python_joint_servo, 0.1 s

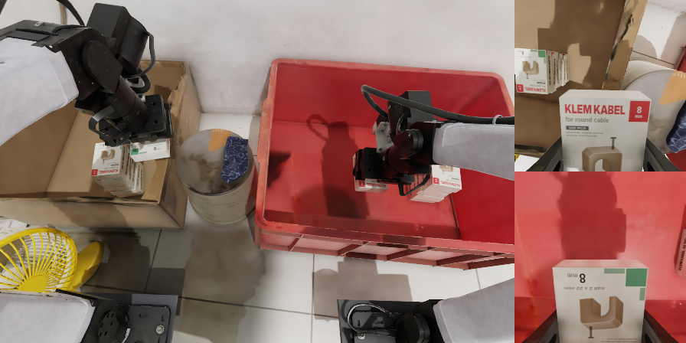R joints 2 101 47 -23 1 5, 322 -250 150, 25 0 -97, -6 -100 -1, 65. L joints -10 92 71 -58 -4 -21, 326 218 283, 22 4 -97, 21 -98 1, 65. Camera 46 6 730, 43 1 -90, 3 -100 0
right.servo_j([0.036, 1.758, 0.829, -0.403, 0.017, 0.095])
right.gripper.move(0.065)
left.servo_j([-0.170, 1.605, 1.245, -1.006, -0.072, -0.370])
left.gripper.move(0.065)

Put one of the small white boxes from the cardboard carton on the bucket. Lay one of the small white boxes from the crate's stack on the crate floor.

right.servo_j([0.154, 1.811, 0.797, -0.322, 0.061, 0.233])
right.gripper.move(0.054)
left.servo_j([-0.263, 1.623, 1.304, -1.034, -0.110, -0.502])
left.gripper.move(0.054)
